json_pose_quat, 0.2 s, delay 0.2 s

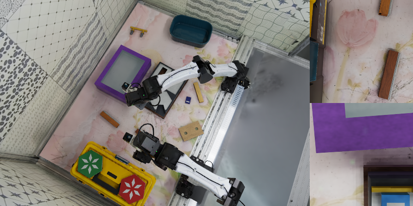R 406 80 72, 36 0 -93, -9 -100 -3, 0. L 271 297 205, 52 1 -85, 0 -100 0, 66. Camera 158 376 1189, 14 -28 -95, -89 -45 0
{"right": {"position": [0.406, 0.080, 0.072], "rotation": [0.009, -0.982, 0.047, -0.184], "gripper": 0.000}, "left": {"position": [0.271, 0.297, 0.205], "rotation": [0.003, -0.963, 0.000, -0.270], "gripper": 0.066}}

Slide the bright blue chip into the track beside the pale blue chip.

{"right": {"position": [0.403, 0.075, 0.058], "rotation": [-0.006, -0.984, 0.050, -0.171]}, "left": {"position": [0.272, 0.297, 0.206], "rotation": [0.003, -0.963, 0.000, -0.271]}}
